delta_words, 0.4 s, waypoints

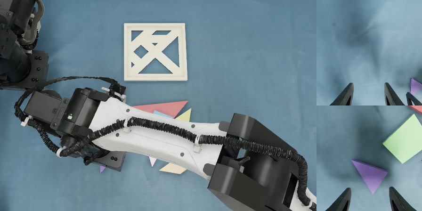R -101 820 160, -1 100 0, 96 1 -29, 57. L -234 756 281, 1 100 8, 100 0 -9, 46. Camera 853, 1 96 30, 100 -1 0

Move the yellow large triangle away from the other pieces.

R right 137 up 27 away 41 ccw 29 tipright 1 open 20 L right 0 close 1
